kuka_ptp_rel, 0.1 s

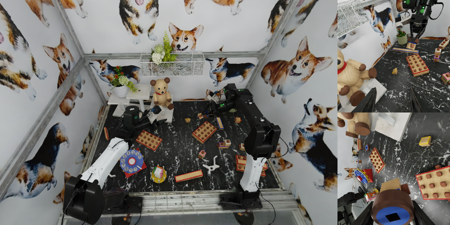R joints 2 116 114 -75 -45 -4, 420 -166 224, 13 71 -69, 26 -70 -67, 51. L joints -17 73 57 -2 36 26, 348 92 302, 57 -78 -26, -82 -50 -27, 47. Camera -130 71 884, 65 -2 -76, -3 -100 0

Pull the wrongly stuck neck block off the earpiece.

R: PTP_REL {A1 0.91, A2 -0.69, A3 0.00, A4 0.00, A5 -1.95, A6 1.35}
R: GRIP(9.0)
L: PTP_REL {A1 -0.73, A2 0.41, A3 -0.07, A4 2.15, A5 1.04, A6 0.53}
L: GRIP(45.8)
